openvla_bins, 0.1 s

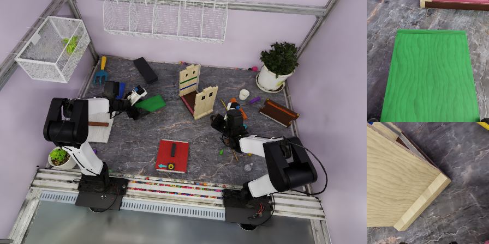R 154 -15 962, -33 -37 87, 78 41 47, 31. L -199 -77 990, 67 -1 75, 51 74 -44, 78. Camera 888, 2 -50 -87

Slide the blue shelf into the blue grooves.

127 128 127 131 130 123 91 133 125 124 128 133 132 107
